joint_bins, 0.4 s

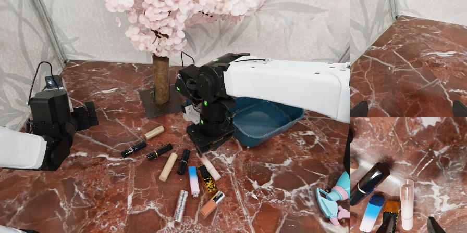R joints 43 123 100 -69 1 10, 294 -27 60, -2 -3 -100, 55 -83 1, 37. L joints 2 88 23 39 -19 -8, 378 365 91, 85 33 -41, 36 -93 -1, 96. Camera -29 45 541, 67 3 -74, 7 -100 2

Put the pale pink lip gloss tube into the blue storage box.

129 128 101 160 128 128 97 128 128 128 128 128 128 255
